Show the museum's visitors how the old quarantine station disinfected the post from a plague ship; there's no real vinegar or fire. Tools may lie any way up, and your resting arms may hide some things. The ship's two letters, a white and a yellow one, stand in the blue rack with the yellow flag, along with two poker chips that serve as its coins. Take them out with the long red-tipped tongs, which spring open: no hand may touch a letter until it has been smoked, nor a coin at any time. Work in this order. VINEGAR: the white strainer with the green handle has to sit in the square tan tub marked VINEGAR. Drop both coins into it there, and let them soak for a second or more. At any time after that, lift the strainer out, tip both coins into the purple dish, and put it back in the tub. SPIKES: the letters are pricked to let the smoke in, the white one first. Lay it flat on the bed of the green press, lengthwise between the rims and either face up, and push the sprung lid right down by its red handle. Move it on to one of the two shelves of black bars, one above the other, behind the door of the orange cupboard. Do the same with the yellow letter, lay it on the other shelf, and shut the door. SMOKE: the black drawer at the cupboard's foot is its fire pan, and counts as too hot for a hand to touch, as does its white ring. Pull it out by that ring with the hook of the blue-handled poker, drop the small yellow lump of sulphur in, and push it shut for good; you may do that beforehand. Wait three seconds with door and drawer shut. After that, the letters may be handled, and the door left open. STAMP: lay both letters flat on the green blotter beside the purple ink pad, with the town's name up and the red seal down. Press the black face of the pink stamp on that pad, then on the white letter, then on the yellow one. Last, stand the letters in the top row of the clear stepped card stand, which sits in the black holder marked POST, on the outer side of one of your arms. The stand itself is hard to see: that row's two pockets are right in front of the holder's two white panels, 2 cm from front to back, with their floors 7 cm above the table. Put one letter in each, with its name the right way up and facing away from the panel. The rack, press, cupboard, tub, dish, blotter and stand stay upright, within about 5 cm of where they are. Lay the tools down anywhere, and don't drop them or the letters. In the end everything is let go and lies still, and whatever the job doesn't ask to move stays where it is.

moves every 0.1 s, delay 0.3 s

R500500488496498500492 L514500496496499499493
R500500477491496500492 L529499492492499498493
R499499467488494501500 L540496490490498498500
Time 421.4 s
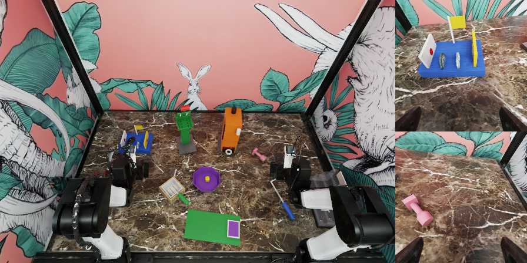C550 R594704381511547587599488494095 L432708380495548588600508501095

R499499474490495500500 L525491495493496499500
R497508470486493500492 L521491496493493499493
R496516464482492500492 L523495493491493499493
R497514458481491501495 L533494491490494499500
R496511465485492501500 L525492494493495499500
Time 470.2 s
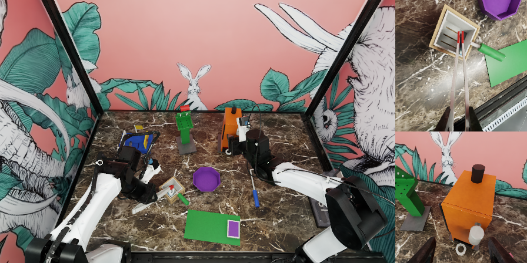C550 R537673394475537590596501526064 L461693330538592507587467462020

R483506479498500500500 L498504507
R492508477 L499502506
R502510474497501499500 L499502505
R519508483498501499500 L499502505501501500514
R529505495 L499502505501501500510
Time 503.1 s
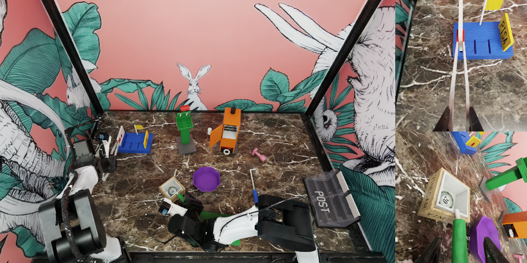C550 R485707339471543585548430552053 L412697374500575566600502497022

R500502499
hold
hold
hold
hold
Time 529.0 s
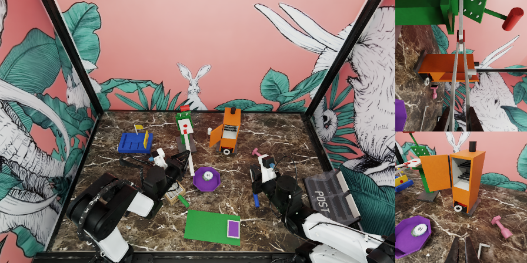C550 R552682362463525590593501538008 L492679373555501583501400501022

L499504506
L500504505500501499490
L500505504
L500505504
L500504503501500500490
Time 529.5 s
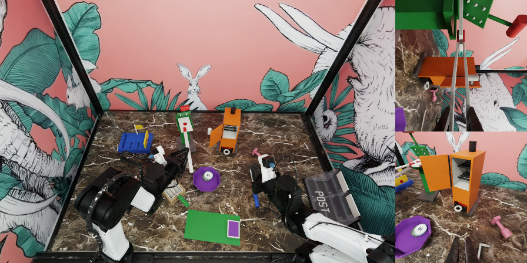C550 R552682362463525590593501538008 L492681377556500583499400501022

L501502501
L501499500
L500498500
hold
hold
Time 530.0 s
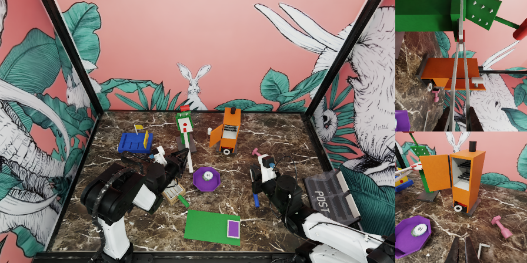C550 R552682362463525590593501538008 L491683378556500583499400501022

hold
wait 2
R492493512499501499500 L500502500
R485487523497502498500 L500504499
R481484530496503497500 L500506499
R479485528495502497500 L500504499
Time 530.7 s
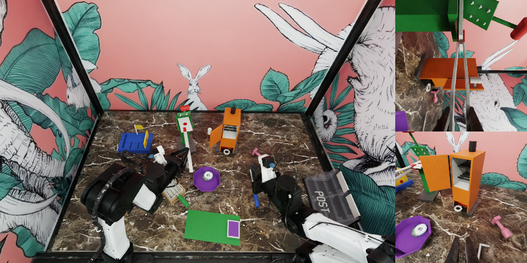C550 R551682363464525590593500537008 L491682378556499583499400500022

R481490525494502497500 L500502499
R481491525494502497500
R479491524495502497500
R478491524495502497500
R478491524495502497500
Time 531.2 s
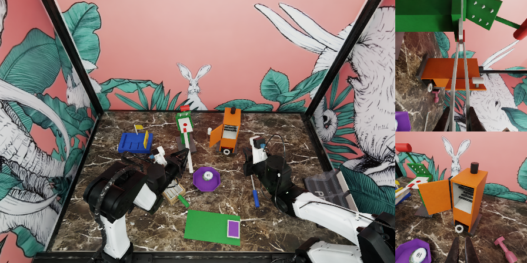C550 R544671375466524591594500535008 L492684378556500583499400500022

R477491524495502497500 L500502499499500500514
R476492524495502497500 L500502499499500500509
R475494524494501497500 L500502499499500500505
R474495524494502497500 L500502499
R473496523494502497500
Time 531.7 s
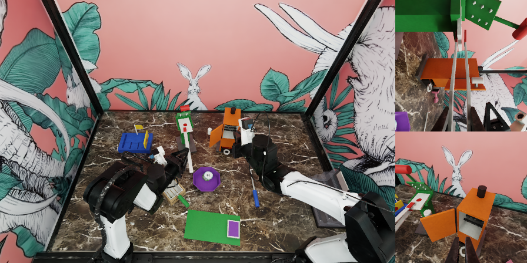C550 R533660388468524592595500532008 L492683378556499583499400500033

R472497522495502497500
R472499522494502496500
R471500522494502496500 L500502499
R471500522494502496500
R469503520495503496500 L500500494
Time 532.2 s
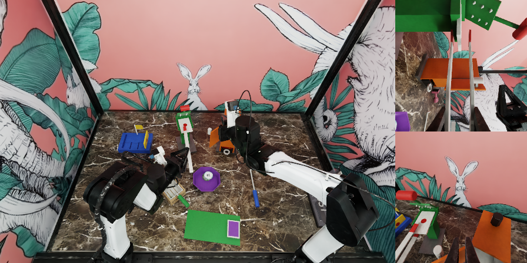C550 R521651400470525592595501531008 L492683378556499583499400500032

R468505520494503496500 L500498490
R468507519494503495500 L499495487500498500500
R466509518494503495500 L501490487
R465512516494503494500 L501491488502498499500
R465515514494503494500 L499493491501497499500
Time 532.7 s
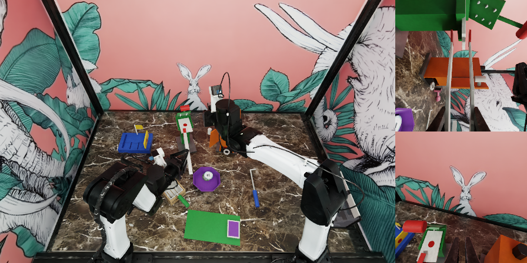C550 R509645409472525593596501529008 L491685377556501583500400501032

R465513512495503496500 L499494488501497499500
R467510510496502497500 L500491486502497498500
R470507508497502499500 L501490486502497498500
R475507506498502499500 L500490488503497498500
R484511503497501497500 L498490493503497498500
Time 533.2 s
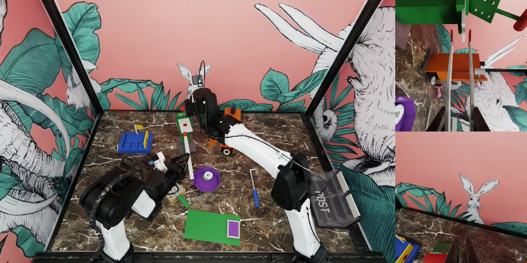C550 R492641418475524594597501526008 L492685371556502583500400502032

R491517500496501496500 L500491491503498498500
R497520499495501495500 L502492489502499498500
R498518499495500496500 L504491487
R497517499496500496500 L503491489502500498500
R496516499496500497500 L502491492502499498500
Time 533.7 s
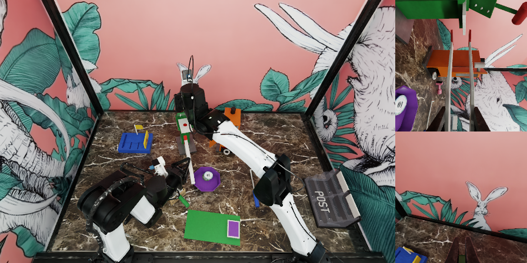C550 R486638420475522594597503525008 L494685366555502583501400502032

R496517499496500497500 L502493492
R496515499497500497500 L502493492
R497511498498500498500 L501493492502500498500
R499504498 L500492495502499498500
L499491497503499498500
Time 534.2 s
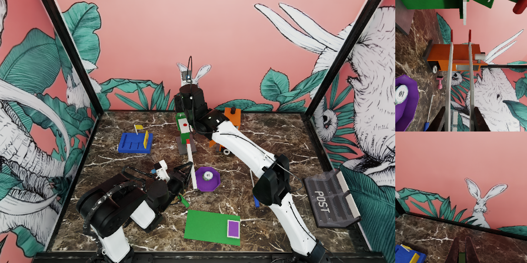C550 R486641420476524594597502524008 L496685362557503582501400502032

L500490498503499498500
L499491499502499498500
L499492499
L499493499
R501496500 L499494499
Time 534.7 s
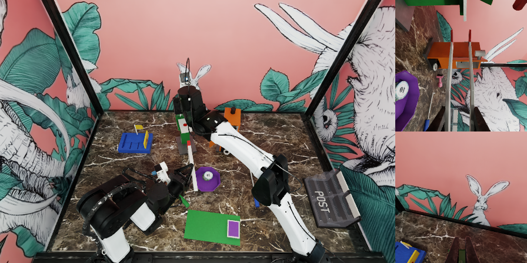C550 R485643419476526594597500524008 L496685360557502582501400502032

R501494500 L499496500
R501494500 L500497500
R501494500
R501494500
R501495500
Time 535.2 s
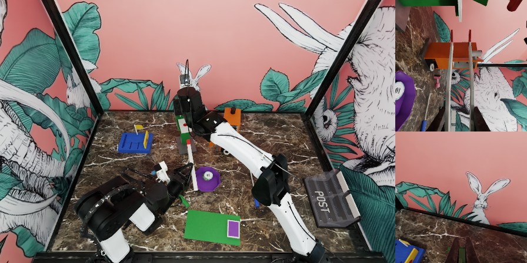C550 R485644419477527593597500524008 L496683360556500583499400500032

R501495500
R501495500
R501496500
R501496500
R501496500
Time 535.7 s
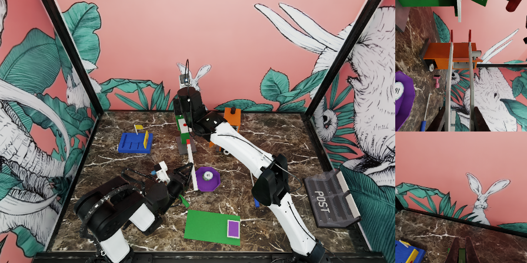C550 R485644420477526594597500524008 L496683360556500583499400500032

R501497500
R501497500
R501497500
R501497500
R501497500
R500497499
R500497499
R500497499
R501497500
R503503494501499502500
R505509489503499503500
R506519481500499503500
R503520477499499503500
R499525475497499503500
R498531473495499501500
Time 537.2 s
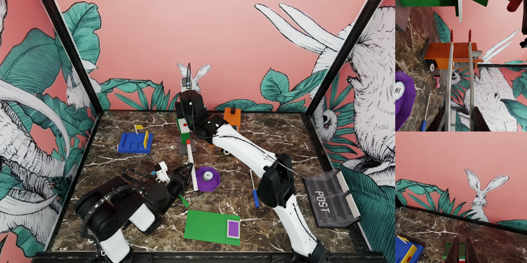C550 R488648417477528593597500524008 L496683360556500583500400501032

R498539475493499500500
R499548479491499498500
R499537487493500499500
R498532491495500499500
R497527492496499500500
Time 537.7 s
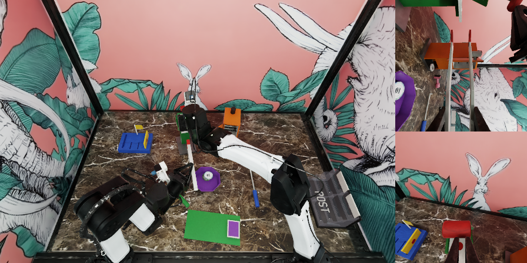C550 R489659407476534591597502525008 L496683360556500583500400501032

R497531492495499498500
R497529492495498498500
R496526493496498498500
R496527493496498497500
R496526494496498497500
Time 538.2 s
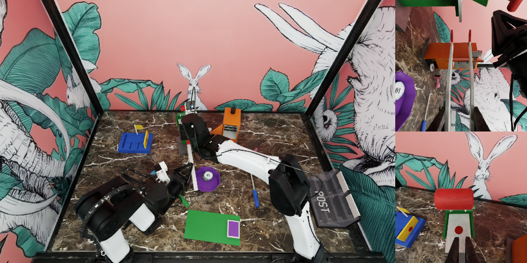C550 R490667405477538590597503524008 L496683360556500583499400501032

R495525494496499497500
R495527494496499497500
R496530494495499496500
R497532495495499496500
R497531496495499495500
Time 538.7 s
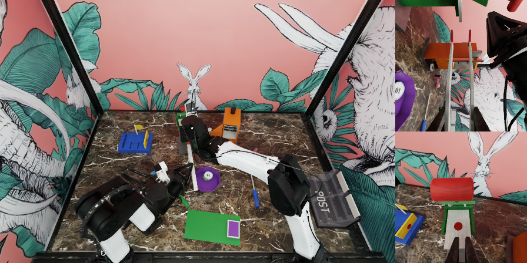C550 R490669405477539589597503524008 L496683360556500583499400501032

R497531496495499495500
R497530496496499495500
R497530496496499495500
R497530496496499495500
R497530496496499495500
R497527497496499496500
R498522498497499497500
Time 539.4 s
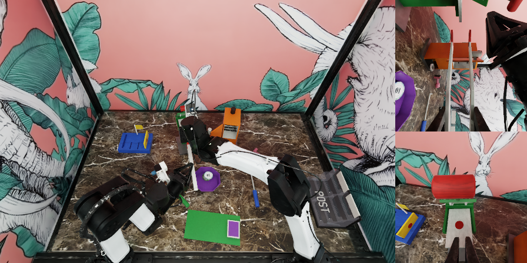C550 R490670404477540589597503524008 L496683360556500583499400501032

R499514499498499498500
R500505500
hold
R499498501
R499498501
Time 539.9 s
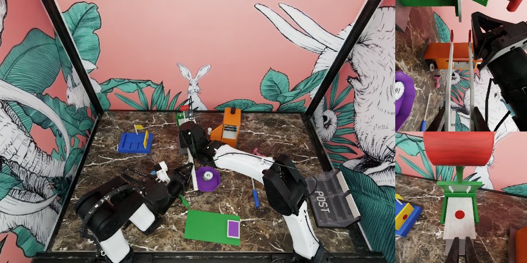C550 R489677403478544587597500525008 L496683360556500583499400501032

R499498501
hold
hold
hold
hold
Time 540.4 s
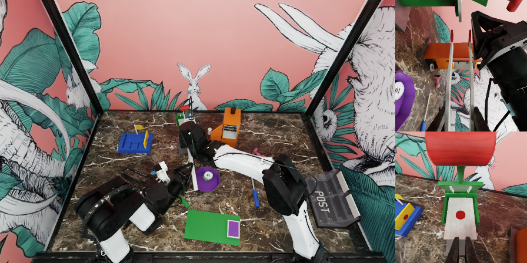C550 R489677403477544587597501525008 L496683360556500583499400501032

R512480490503498500500
R522462479505495501500
R523437481507492501500
R514430490509494504500
R507419500511493505500
R503432509509492503500
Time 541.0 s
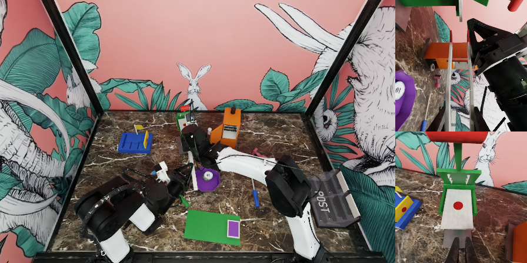C550 R492678399476546586596498528008 L496683360556501583500400501032

R499434514508491501500
R492439521507492502500
R485450525506493501500
R482471525503494499500
R482499528499496496500
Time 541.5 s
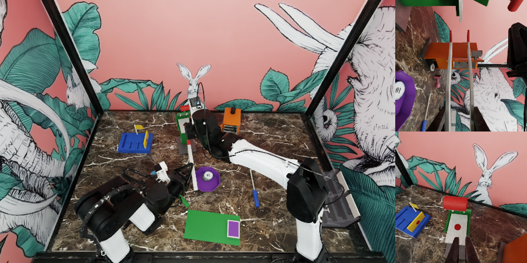C550 R493650402465533588593500537008 L496683360556501583500400501032

R484511531496497495500
R490509523497498496500
R494505522498499497500
R496501519499499498500
R494495522501500500500
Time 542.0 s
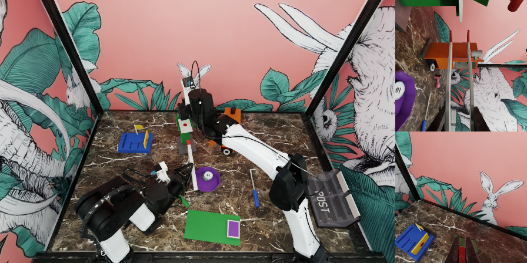C550 R485643414460528587591500541008 L496683360556501583500400501032

R498499514
R501508504497500498500
R504512496495500498500
R503508495496500499500
R503508495497500499500
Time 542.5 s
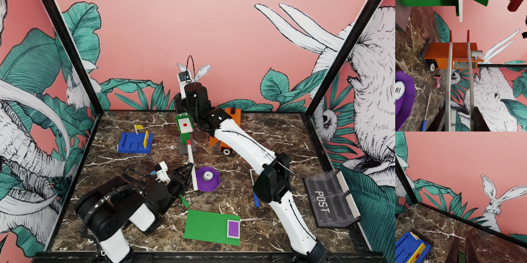C550 R482644422460528587591500542008 L496683360556501583500400501032

R502500495498500500500
R502496495
R502499494
R503502494498500500500
R504503494
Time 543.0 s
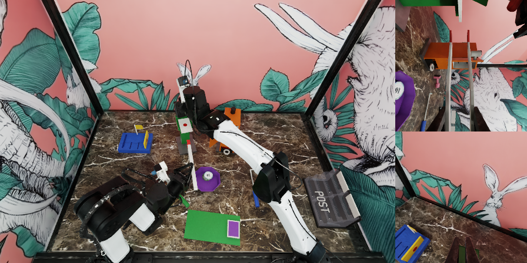C550 R481650422461532586591499542008 L496683360556500583499400501032

R503504494497500499500
R503504494496500499500
R503504494496500499500
R504504494496500499500
R503503494496500499500
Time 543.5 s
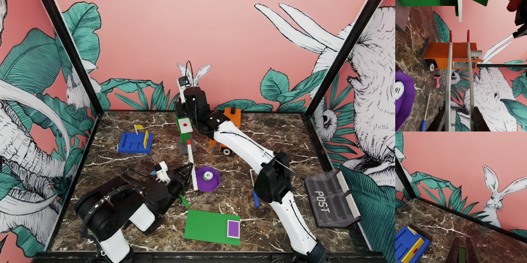C550 R481650422460531587591500542008 L496683360556500583499400501032

R503504494496500499500
R503503494497500498500
R503503495497500498500
R503501497
R502500499
R502498500
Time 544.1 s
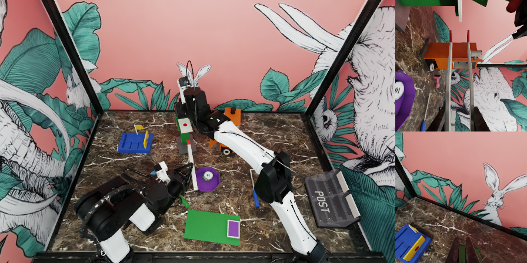C550 R482651420460533586591500542008 L496683360556500583499400501032

R502498501
R502497501
R501497501
R501497501
R501497501
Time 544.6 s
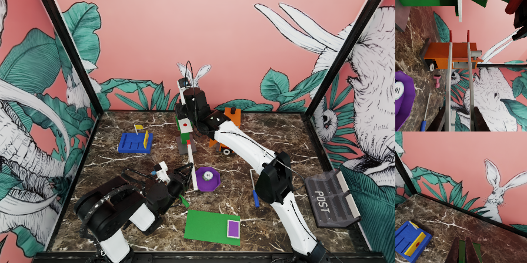C550 R482652420461535585591500542008 L496683360556500583499400501032

R501497501
R500497501
R500497501
R501497501
R500497501
R500497501
R500497500
R500497501
R500497501
R500497501
R503506492499501500500
R507515484497502500500
R510525477495502498500
R509531475494502498500
R506536477495501499500
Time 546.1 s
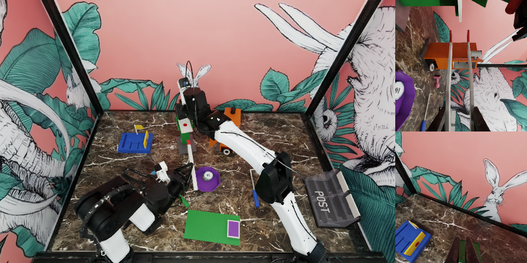C550 R483652419461536585591500542008 L496683360556500583499400501032

R504540479495500499500
R503533486496500499500
R502533489496500499500
R502534491496500498500
R502537490495500498500
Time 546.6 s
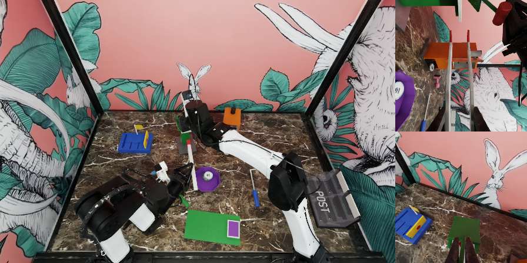C550 R486661410463541583591500541008 L496683360556500583499400501032

R502536491495500498500
R501534491495500498500
R501531491496500498500
R501527492496499498500
R501526492496499498500
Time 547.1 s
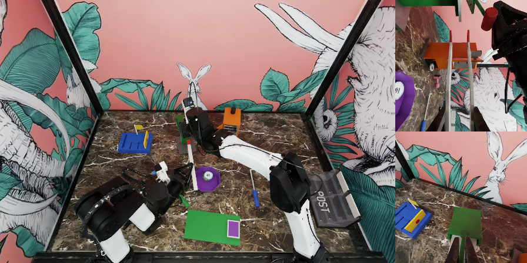C550 R487667408463542583591501540008 L496683360556500583499400501032

R501524492496499498500
R501525491496499498500
R501523492497499498500
R501520492497499498500
R500517493497499499500
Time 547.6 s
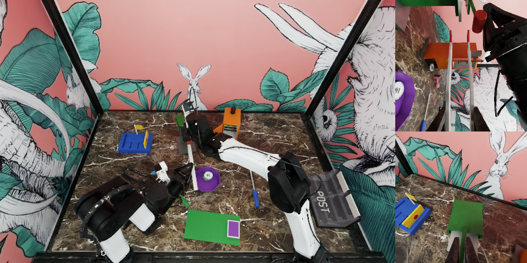C550 R487672406464543582592501540008 L496683360556500583499400501032

R500516494497499499500
R500515494497499499500
R501515494497499499500
R500514494497499498500
R500511495497499498500
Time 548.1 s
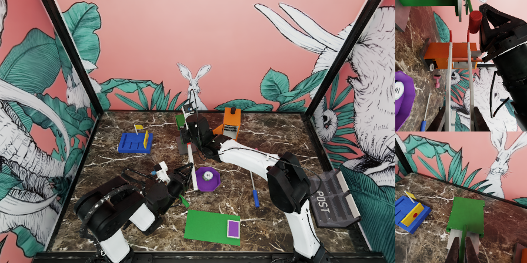C550 R487674406464543582592501540008 L496683360556500583499400501032

R499507496
R499506496
R500506496
R500506496
R500506496
R499506497
R499506498
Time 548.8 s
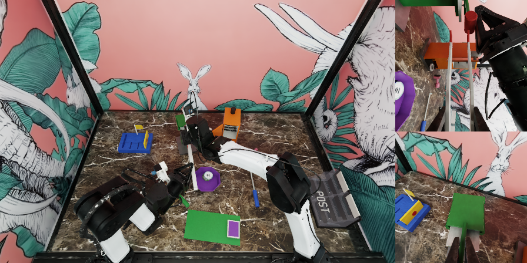C550 R488676405464544582592501540008 L496683360556500583499400501032

R499506498
R499495504498498497500
R498484511497498495500
R496470518499498496500
R494461527503499499500
R495470526504500501500
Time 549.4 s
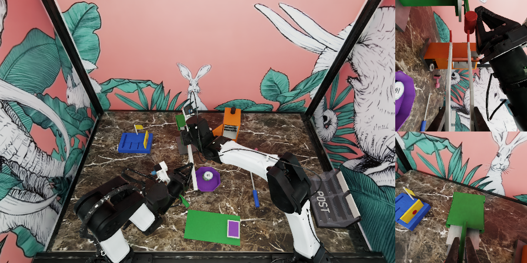C550 R488675405464547581591500541008 L496683360556500583499400501032

R496473531507500502500
R496471536509501503500
R496471537510501504500
R496465538512502506500
R498461538514502507500
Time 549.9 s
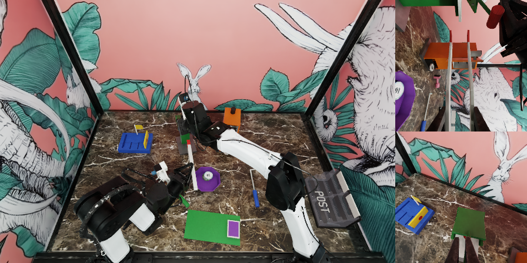C550 R484663409462548580590499543008 L496683360556500583499400501032

R498462535515502508500
R504461516514502508500
R510459498513502507500
R514454488514502508500
R528453487513503508500 L500503509500499501500
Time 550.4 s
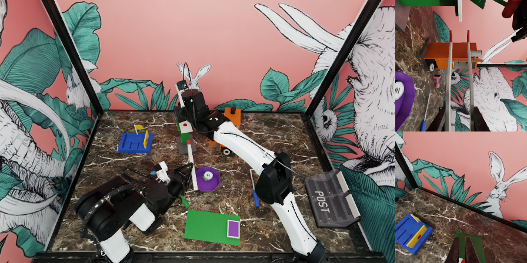C550 R481654418460539583590499544008 L496683360556500583499400501032

R535451487514503509500 L501505517500497501500
R540453488514503510500 L503507524499496502500
R542457491515504510500 L501511525498496503500
R542462495514504510500 L499511522497496503500
R542462498515504511500 L499516520496496504500
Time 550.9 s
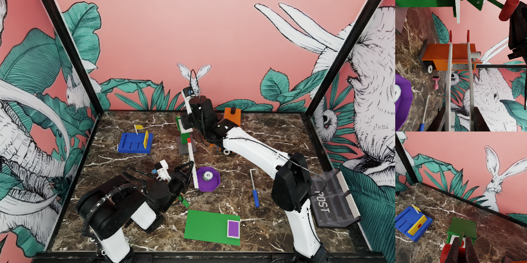C550 R489655408460540582589498545008 L497682363555499583499400500032

R531455503516503512500 L500518515495497504500
R529453500517503512500 L500515514496498504500
R529454498518502512500 L499510514498497503500
R535462493517502511500 L499506515499497502500
R528458499517502511500 L499507511499498502500
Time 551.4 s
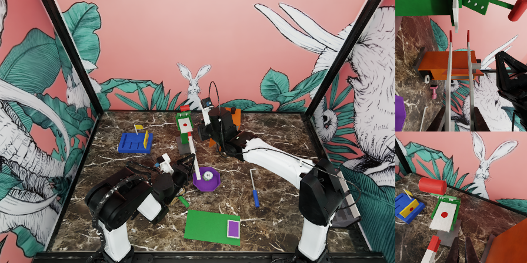C550 R505660400462542583590497543008 L498683371552499585499400499032

R526458499517503512500 L498509507498498502500
R525461497517503511500 L498511504497498502500
R531469491516503510500 L498511504497499502500
R525465497516503510500 L499511503497499502500
R524465498517503510500 L499511503497499502500
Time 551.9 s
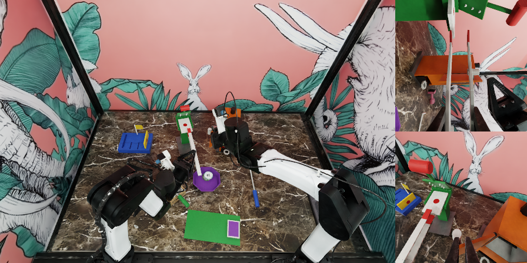C550 R516664393462541583591498542008 L498681374551497586499400497032

R523467496517502510500 L499510502497499502500
R529474491516502510500 L499507502
R522468497516502510500 L499504502
R520467497517502510500 L499502501
R520470495517502509500
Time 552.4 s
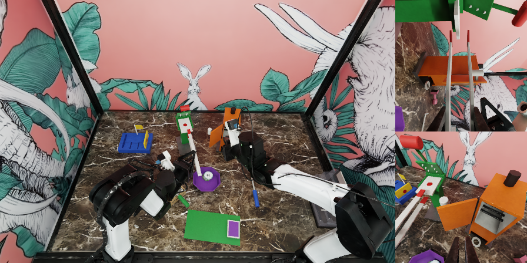C550 R527670384463540584591499541008 L498683375550499587500400499032

R525478490517503508500
R520472496516503508500
R518471497517502509500
R518473495517502509500
R522480491516502508500
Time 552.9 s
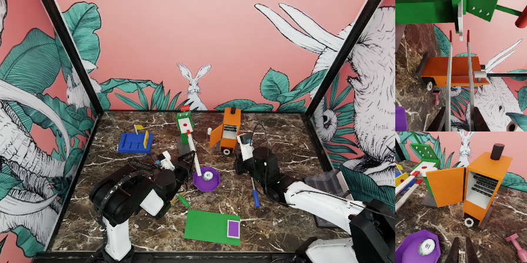C550 R538679374463540584591499540008 L497684375549500587501400500032

R516476496516502508500
R513472500517503508500
R511470502517502508500
R511471501516503507500
R510469504516503507500
